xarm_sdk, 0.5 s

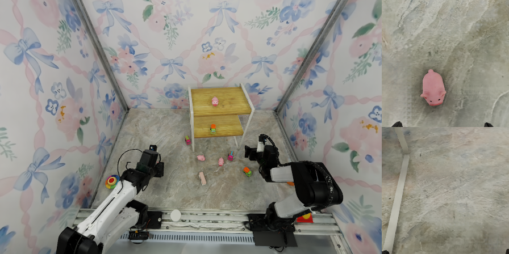R 377 -298 62, 89 4 -45, 3 -100 -3, 93. L 233 255 100, 61 -3 -79, -4 -100 0, 64. Camera -127 61 869, 63 2 -78, 2 -100 -1
right.set_servo_cartesian([377.3, -297.7, 62.1, -176.6, -63.1, -1.4])
right.set_gripper_position(850)
left.set_servo_cartesian([233.0, 255.2, 100.1, -180.0, -37.9, -2.5])
left.set_gripper_position(583)

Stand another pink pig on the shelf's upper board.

left.set_servo_cartesian([228.2, 267.7, 76.4, -180.3, -36.9, -4.4])
left.set_gripper_position(597)
